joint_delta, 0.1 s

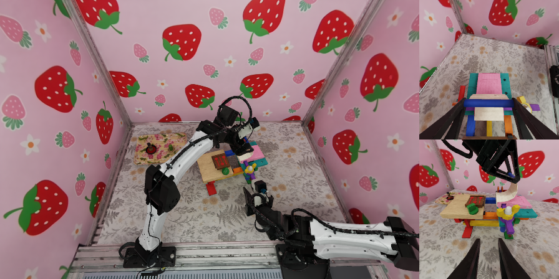R joints 76 54 27 0 56 23, 198 -90 202, 92 28 -26, 29 -96 0, 32. L joints -40 121 124 -50 26 24, 377 -100 264, 20 -73 -65, -96 -27 1, 75. Camera -107 71 893, 63 -1 -78, -2 -100 0

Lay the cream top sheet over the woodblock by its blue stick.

R500500500500500500501 L540400394497529533494
